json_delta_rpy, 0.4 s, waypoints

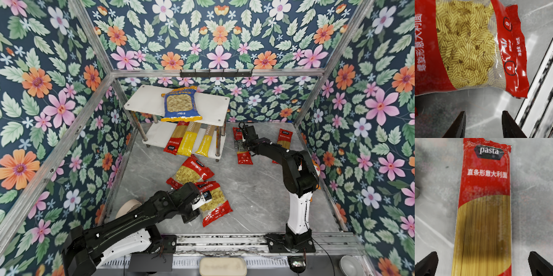R 508 -161 62, 60 3 -80, 7 -100 2, 94. L 120 116 99, 17 -39 -90, -91 -41 0, 40. Camera -108 60 897, 63 0 -78, 0 -100 -1

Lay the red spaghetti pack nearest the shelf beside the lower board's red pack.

{"right": {"position": {"x": -8.9, "y": -2.6, "z": -55.9}, "rotation": {"roll": 0.7, "pitch": 0.1, "yaw": -2.5}, "grip": 1.00}, "left": {"position": {"x": 3.6, "y": 6.5, "z": -2.4}, "rotation": {"roll": 1.2, "pitch": 0.4, "yaw": 4.3}, "grip": 0.45}}
